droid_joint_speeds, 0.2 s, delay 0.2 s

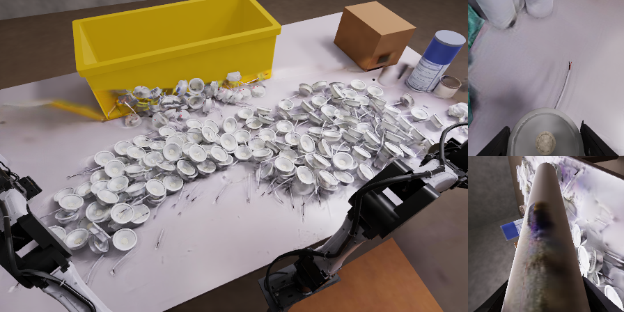R joints -83 105 79 -6 -20 90, 121 -754 213, 44 -75 -49, -6 52 -85, 70. L joints 25 145 123 -26 1 0, 591 501 72, 62 28 -74, 41 -91 0, 69. Camera -107 31 874, 56 -24 -79, -39 -92 0

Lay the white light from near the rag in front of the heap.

[0.00, -0.25, -0.28, 0.00, -0.01, -0.01, 0.69, -0.03, -0.39, -0.35, -0.04, 0.01, 0.03, 0.69]
